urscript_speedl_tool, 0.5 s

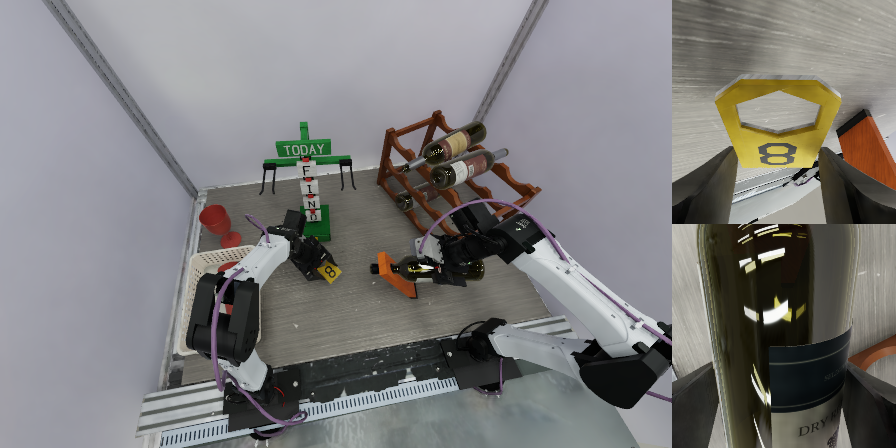R 271 649 274, -43 90 9, -1 -10 100, 74. L -33 756 316, 45 88 14, 66 -44 61, 51. Camera 824, 0 84 54, 100 1 0

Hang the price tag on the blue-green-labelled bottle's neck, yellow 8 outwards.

speedl(in_tool([0.000, 0.000, 0.000, 0.00, 0.00, 0.00]), a=5) # right
rq_move(56) # right
speedl(in_tool([-0.014, 0.012, -0.013, -0.28, -0.05, 0.61]), a=5) # left
rq_move(127) # left
